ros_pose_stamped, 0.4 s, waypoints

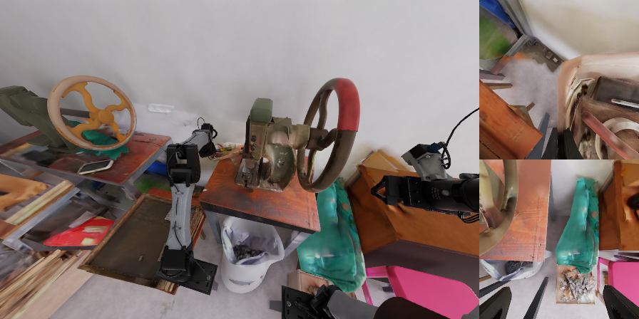R 260 -344 328, 55 0 -84, 3 -100 1, 92. L 559 372 64, 37 29 -88, 66 -75 2, 7. Camera -26 18 644, 70 17 -69, 23 -97 0
right_pose: {position: {x: 0.2598, y: -0.3439, z: 0.3276}, orientation: {x: 0.958, y: 0.015, z: 0.286, w: 0.003}}
right_gripper: {position: 0.0922}
left_pose: {position: {x: 0.5594, y: 0.3721, z: 0.0640}, orientation: {x: -0.908, y: -0.342, z: -0.229, w: 0.073}}
left_gripper: {position: 0.0068}

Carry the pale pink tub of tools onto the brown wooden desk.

right_pose: {position: {x: 0.2173, y: -0.2287, z: 0.3332}, orientation: {x: 0.925, y: 0.054, z: 0.375, w: -0.027}}
left_pose: {position: {x: 0.4717, y: 0.4350, z: 0.1323}, orientation: {x: -0.924, y: -0.299, z: -0.226, w: 0.079}}
left_gripper: {position: 0.0000}
